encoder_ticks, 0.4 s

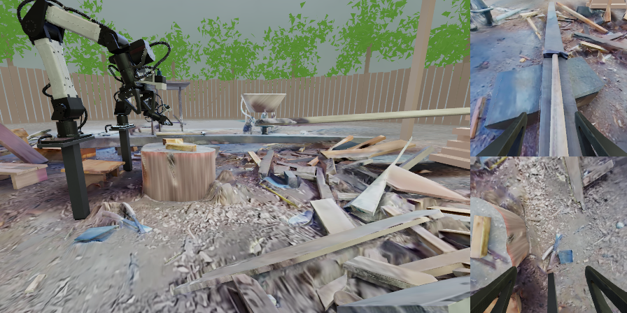R joints -10 80 57 -47 2 3, 301 -329 394, 34 -9 -94, -24 -97 1, 93. L joints 67 109 28 40 43 34, 242 550 284, 84 24 -49, 26 -97 -4, 64. Camera 523 -1158 404, 12 97 -22, 99 -12 0
1934,2956,2701,1511,2065,2085,93,2811,3294,2368,2501,2532,2430,64

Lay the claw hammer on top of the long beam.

1934,2956,2701,1511,2065,2085,94,2790,2937,2480,1858,2427,2502,94
